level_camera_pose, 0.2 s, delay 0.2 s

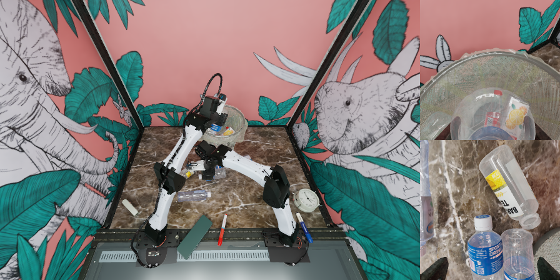R -32 766 408, -31 93 19, -9 -22 97, 87. L 59 558 629, 41 51 76, 86 8 -51, 61. Camera 890, 0 78 63, 100 0 0
R492691352469593519491478597087 L515639407541551576586508449061

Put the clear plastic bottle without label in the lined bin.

R491698352474595515484480597087 L514637408543548576587501450056
